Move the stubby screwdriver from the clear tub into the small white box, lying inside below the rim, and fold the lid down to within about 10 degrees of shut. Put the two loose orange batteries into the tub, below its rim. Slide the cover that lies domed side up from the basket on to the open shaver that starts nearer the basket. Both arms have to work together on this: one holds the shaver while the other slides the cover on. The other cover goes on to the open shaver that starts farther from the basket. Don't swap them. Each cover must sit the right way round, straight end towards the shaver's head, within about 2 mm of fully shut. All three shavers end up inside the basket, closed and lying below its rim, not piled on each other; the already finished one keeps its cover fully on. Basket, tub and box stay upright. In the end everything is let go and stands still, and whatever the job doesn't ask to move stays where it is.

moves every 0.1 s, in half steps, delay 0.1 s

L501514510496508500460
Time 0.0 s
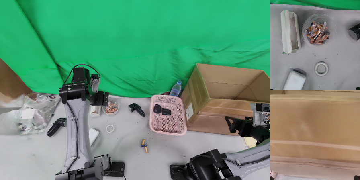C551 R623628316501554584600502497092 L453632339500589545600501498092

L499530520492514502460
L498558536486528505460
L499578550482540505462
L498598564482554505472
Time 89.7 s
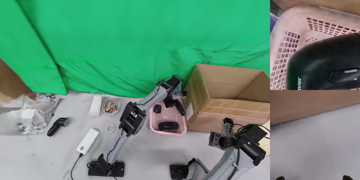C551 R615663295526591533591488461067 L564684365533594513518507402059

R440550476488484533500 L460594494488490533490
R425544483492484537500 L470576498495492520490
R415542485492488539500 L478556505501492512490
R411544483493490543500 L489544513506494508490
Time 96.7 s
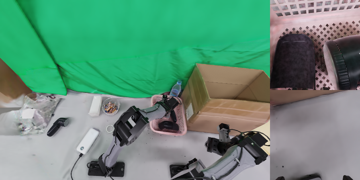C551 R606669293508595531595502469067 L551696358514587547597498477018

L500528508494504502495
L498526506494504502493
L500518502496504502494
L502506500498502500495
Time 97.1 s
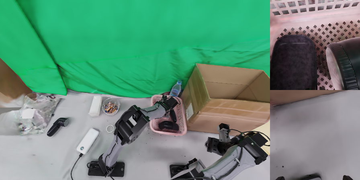C551 R606669293508595531595502469067 L551700359513588545597498475007

L504498500500502498495
L502500500500500500495
L500502498498500500495
L500502498498500500495
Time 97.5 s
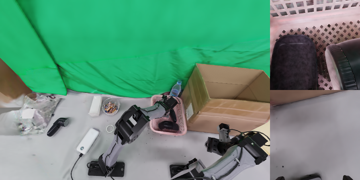C551 R606669293508595531595502469067 L551699360514588545597498475005

L498502498498500500495
L498504498498500502506
L498504498
L498504498
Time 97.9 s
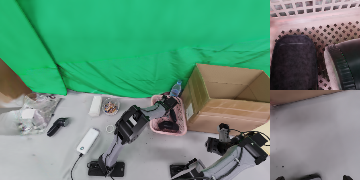C551 R606669293508595531595502469067 L552699360514588545597498475005

L496504496
L494504496
L496504496
L496504496
L496504496
L496504496
L496502496
L496504496
L496502496
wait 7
R489492513508492498500 L498482498
R476484526516482495500 L498464498
R453470547532466492500 L498436500
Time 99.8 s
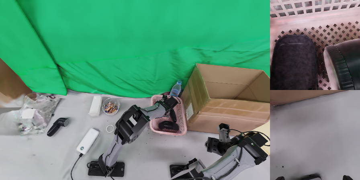C551 R606668293510594533595501470067 L551699359513589544597499475005

R434462566544450491500 L502412504
R413456580555432489500 L506376508505498492500
R399454586561420486500 L504348506505498490500
R395452585567412484500 L498342496497494476500
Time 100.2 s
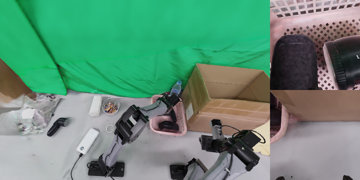C551 R591661304500581559600496504067 L552688359511591540597499474005

R397450581571408482500 L489344487486492465500
R400450572575406479500 L476366465467486448500
R398446566577404477500 L473384450452480433500
R397446554581404477500 L475392423439478422500
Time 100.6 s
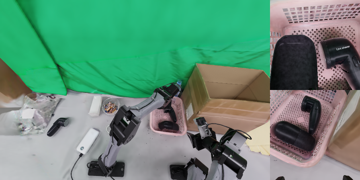C551 R578658312477563574590484540067 L548673358525592530596480482005

R397444546585404477500 L480398403433480416500
R400446534587406477500 L485398387427484414500
R399446526589406476500 L491394382422486413500
R411446518587414479500 L495388384423488415500
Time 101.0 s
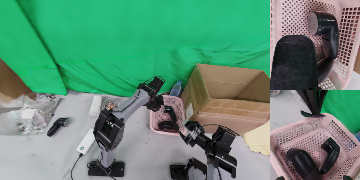C551 R562655317445540574561459567067 L540663345555584504583445509005

R421450511581422483500 L497384388425492417500
R440456508567440488500 L506386399433498426500
R454466505552454491500 L511390413444502431500
R472474504538470494500 L514404435460504444500
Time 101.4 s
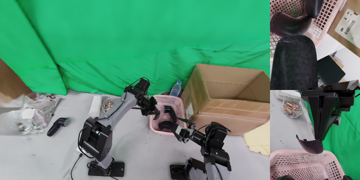C551 R551650318424522561534434566067 L538651329580557480560431541005

R484480503526482496500 L511420449471504454500
R490490501516488497500 L508434469486504465500
R492496500510492499500 L507446482496502474500
R492498500506492500500 L505454490503502480500
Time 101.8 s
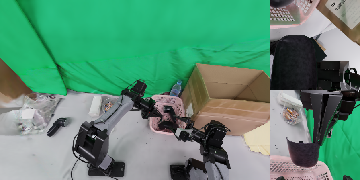C551 R551648318423519560531429563067 L539647325585546474552431550005

R492498500504492500500 L503460490507502482500
R494500500502494500500 L503462490509502483500
L502464492509502483500
L504468494509502487500
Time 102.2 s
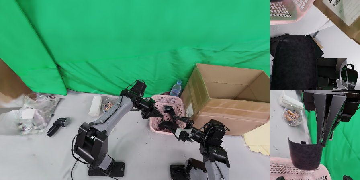C551 R550648318421518558529428563067 L539645324587543475550429550005

L504480498505502492500
L502494502
hold
hold
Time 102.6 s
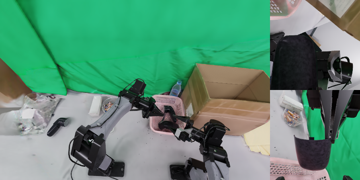C551 R550648318421518558529427562067 L540641324588540475547425547005

L500504502
L500504502
L500504502
L500504502
L500504502
L500504502
L500504500
R485508511502500508500 L500504500
R469514520507500514500 L500504500
R464510530509504513500 L500504500
R473484544515512509500
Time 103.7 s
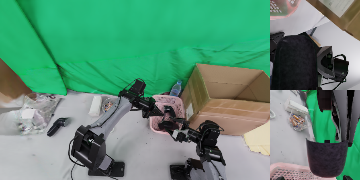C551 R544655318416516551528431567067 L540641324588540475547425547005

R481464551518516505500
R483470555514518503500
R493474543512516503500 L504502496
R502472530512514503500 L509498485498506498500
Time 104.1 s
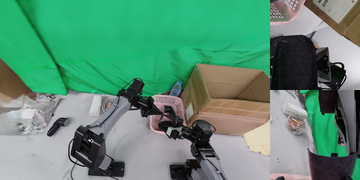C551 R539654323417514554530430565067 L538643327588543480547426548005

R507468520514512503495 L513494479496510494500
R507470516512510501495 L511494479496510494500
R505476512510508501495 L509494483496508494500
R505476510508506502500 L507494484498506494500
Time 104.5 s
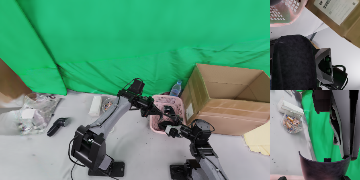C551 R540653324418513556532429563062 L538643326588542479547426548004

R502478508508506502500 L507494486498506496500
R502484506506504502500 L502496496
R502486504 L493500512
R504492504502504500495 L489506521504492504500
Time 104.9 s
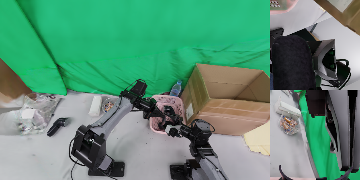C551 R539651325419511557533427560060 L541641322588538472547426547004

R504494502502502500495 L491506519504492504500
R504496502 L491506517504492504500
R502498502 L493506514504494504500
L497506510504496504500
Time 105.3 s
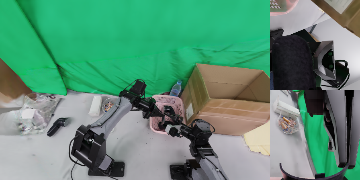C551 R540651325419511558533427560057 L540641323588538473547426548004

L498504506
R500496500500500500495 L498502504
R500496500500500500495
hold
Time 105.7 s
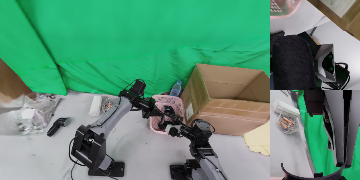C551 R540651325419511558533427560053 L540642324588540474547426548004

hold
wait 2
R500498500500500500495
R500498500500500500495
R500498500500500500495
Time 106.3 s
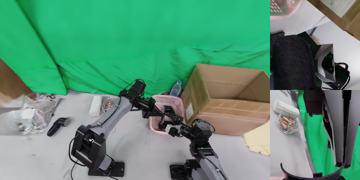C551 R540651325419511558533427560052 L540642324588540474547426548004

R500498500500500500508
hold
hold
hold
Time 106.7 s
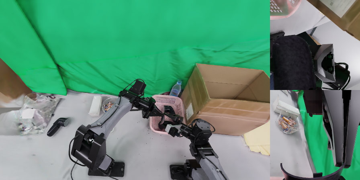C551 R540651325419511558533428560052 L540642324588540475547426547004

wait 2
L500500500500500500518
L500500500500500500518
L500498498498500500511
R500508500 L502496496
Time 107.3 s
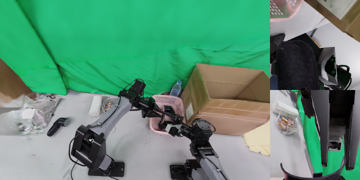C551 R540650325419510558533427560052 L539642324588541476547425547021

R500510500 L504496496
R500508500 L504496496
R500508498 L482488501
R500506498 L462480506
R500508498 L437468514
R500508500 L425466513
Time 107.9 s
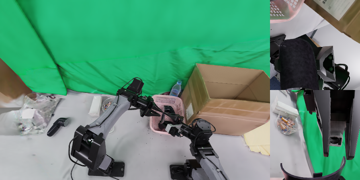C551 R540650325419510558533427560052 L534639327589541479546424545021

R491522491492498493500 L404482510495496508529
R485536483485496485500 L388498503493488516529
R472562468470494472500 L368520502494474528540
R465578458461492458500 L356536505498462540526
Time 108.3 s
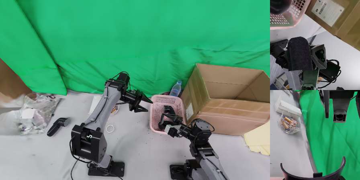C551 R536654322418520554526429566052 L514638335587549492546427550068

R464590442452490441500 L348544503501456550513
R472608434443488427500 L344550500501456554500
R483626423439486414500 L342560500495456556500
R499636414436486404500 L340570502489458555500
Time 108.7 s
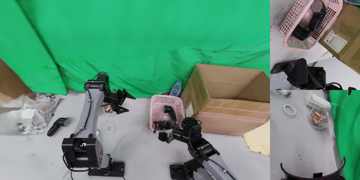C551 R528664313422550539502441580052 L491641339574566515547434558075

R512628409442484397500 L338574498483460555500
R522614406448482397500 L337570496481464553500
R531600416456484401500 L339568490475468552500
R535590422462486404500 L337568490471470550500
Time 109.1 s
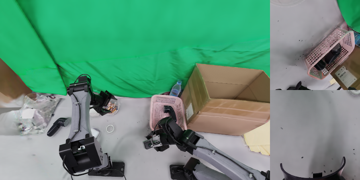C551 R524683299454588509466474590052 L465650341550583527547448572075

R538578440471490422500 L333566492469472548500
R537568452478494437500 L331558492469474546500
R536564470487498457500 L331552488467476544500
R529562480492500472500 L329552489465478544500
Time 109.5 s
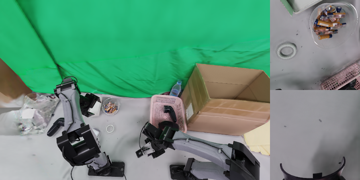C551 R526695292484599496456496590052 L438658341526594522542469585075

R523550487495500482500 L329554485463478542500
R521548487495500486500 L329556483463478542500
R517540489495498490500 L328560481463480542500
R515538489495498490500 L328562481463480542500
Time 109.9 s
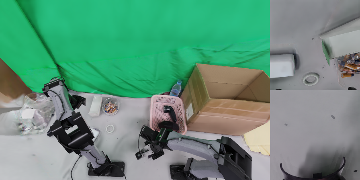C551 R527700292488599496457498590052 L413666340507599508534490594075

R517530487495498490500 L345560482466482538500
R519526487495498490500 L361556483468482536500
R519522485495498490514 L393542485474486530500
R521522485493498488508 L415532487480488525500
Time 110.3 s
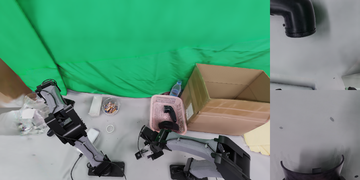C551 R526702292487599497457497590058 L392675339492600495526507596075

R521518485493498488500 L445520489485492519500
R521516485493498488500 L465512490489494513500
R519512485495498490495 L477510491491494509500
R513508489496498492495 L482510493492494506500
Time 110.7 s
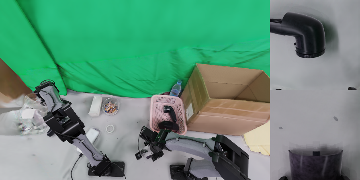C551 R527703292488599495457499590059 L388676338487599492525512596075

R513508491496498494500 L484512493492494504500
R512506493498498494500 L486514493492494504500
R512506493498498494500 L488512493492496504500
R512506493498500494500 L492508495494496502500
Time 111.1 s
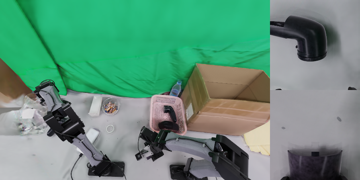C551 R527703291489599495456499590056 L386677338485598488523515596075

R512506493498500494495 L496502496
R512506493496500494495
R510506493
R510506495
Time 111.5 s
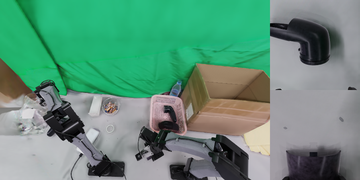C551 R527703291489599495456500590053 L385677338484598487522516596075

R510506495
R510506495
R510506497498500496495
R510506497498500496495
R510506497498500496495
R510506497498500496507
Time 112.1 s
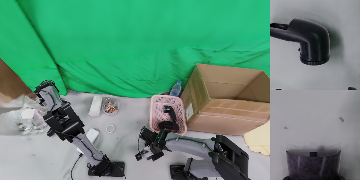C551 R527703291489599495456500590053 L385677338484598488522516596075

R510506497
R510506497
R510506495
R510506495
R510506497
R510506497
R510506497
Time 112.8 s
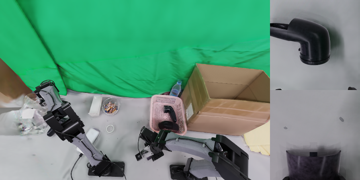C551 R527703291489599495456500590053 L385677338485598487522516596075

R510506495
R510490495
R510474497
R510450497
R510426497
R500390502498500502500
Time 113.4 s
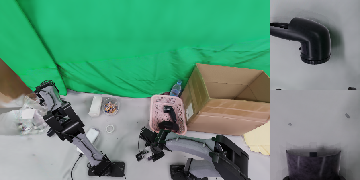C551 R530702290494600492456504590053 L385677337485598487522516596075

R491364509501500510500
R489356511493500520500
R494360506486500527500
R498362502480498535500
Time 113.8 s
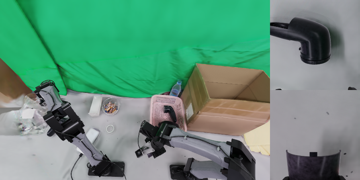C551 R527684294487599493458501591053 L385677337485598487522516596075

R494358496477494542500
R489374491480492539500
R487392485484490535500
R491424479488490527500
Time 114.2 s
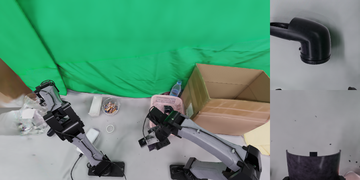C551 R527669297473595485459503591053 L385677337485598487522516596075

R493444478491492521500
R493454484497494516500
R491456489499496516500
R490456493501496516500
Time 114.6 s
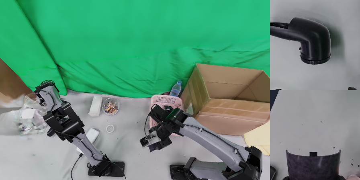C551 R527668295472594480457506590053 L385677337485598487522516596075

R490456495503496518500
R492464497503498514500
R496476496501500510500
R498490498
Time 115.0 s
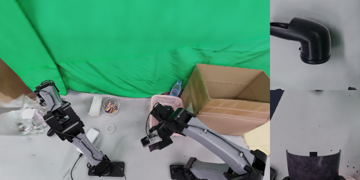C551 R526663294466592481456502590053 L386677337485598487522516596075

hold
hold
hold
hold
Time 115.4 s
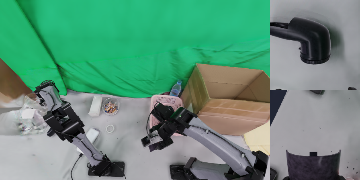C551 R526662294465592480456502590053 L386679337486598487522516596075

L494524496502500502500
L490550495504502504500
L486572493504502504500
L478574497506502508500
L468560508511502511500
L469560510511504511500
